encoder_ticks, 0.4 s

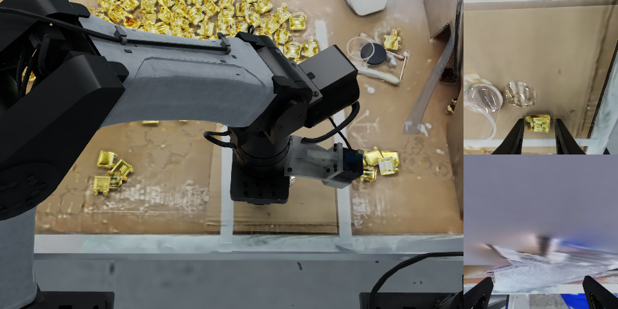R joints -97 93 82 -87 -55 -103, 105 -529 240, 83 -3 -56, -1 -100 4, 95. L joints -58 109 66 -46 0 36, 177 -28 16, 1 -1 -100, -100 6 -1, 34. Camera -114 0 721, 43 1 -90, 1 -100 -1
939,3109,2978,1060,1418,878,95,1394,3293,2799,1524,2047,2456,34

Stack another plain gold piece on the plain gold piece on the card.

939,3109,2978,1060,1418,878,95,1411,3242,2814,1460,2051,2491,35
